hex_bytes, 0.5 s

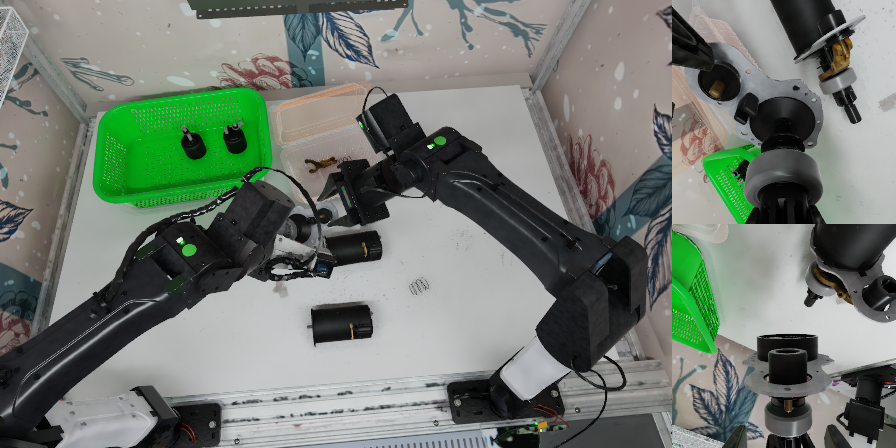R -19 635 346, -68 73 1, 36 35 -87, 42. L -108 633 303, 14 80 58, -33 59 -74, 25. Camera 847, -1 89 45, 100 1 0

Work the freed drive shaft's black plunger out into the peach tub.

8147F98BF7E88197F58BA800800800800800800FFF
